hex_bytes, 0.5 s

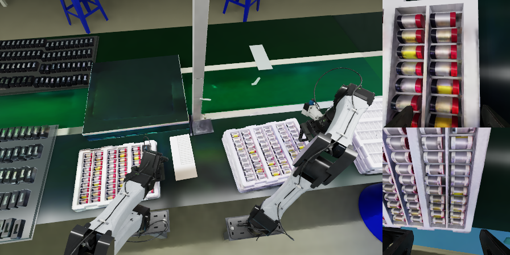R 465 728 380, -9 100 -4, 98 10 19, 80. L -185 865 295, -18 86 48, 98 11 17, 81. Camera 897, 0 86 51, 100 0 0

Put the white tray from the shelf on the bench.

8008008008008008001F795F7864B982082E81A1E8
